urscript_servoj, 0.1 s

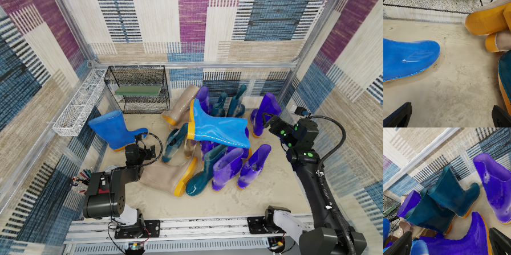R joints -10 59 56 -9 -17 31, 370 -316 332, 97 13 -22, -2 -83 -56, 93. L joints 4 88 27 34 8 -1, 398 314 79, 89 -7 -45, -4 -100 8, 93. Camera -116 62 876, 63 -2 -77, -3 -100 0
servoj([-0.1672, 1.0329, 0.9786, -0.1570, -0.2926, 0.5468]) # right
rq_move(0) # right
servoj([0.0784, 1.5306, 0.4722, 0.5992, 0.1397, -0.0184]) # left
rq_move(0) # left

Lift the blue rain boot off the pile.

servoj([-0.1902, 1.0664, 0.9907, -0.1625, -0.3956, 0.5778]) # right
servoj([0.0662, 1.3391, 0.4966, 0.3810, 0.1157, -0.0186]) # left
